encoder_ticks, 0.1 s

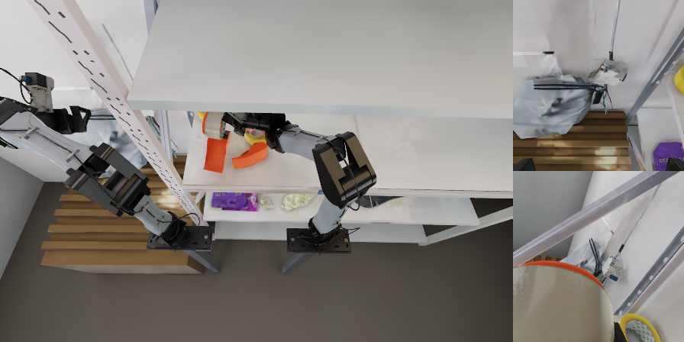R joints 30 96 54 32 -43 -29, 339 106 237, 26 96 -13, 91 -20 37, 15. L joints 64 91 94 -61 48 48, 273 505 304, 82 0 -57, 1 -100 2, 92. Camera -177 -15 851, 46 0 -89, 2 -100 1
2394,3139,2665,2410,1554,1722,15,2774,3085,3119,1356,2591,2596,92

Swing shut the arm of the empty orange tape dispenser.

2399,3129,2673,2416,1554,1717,0,2774,3085,3119,1356,2591,2596,92
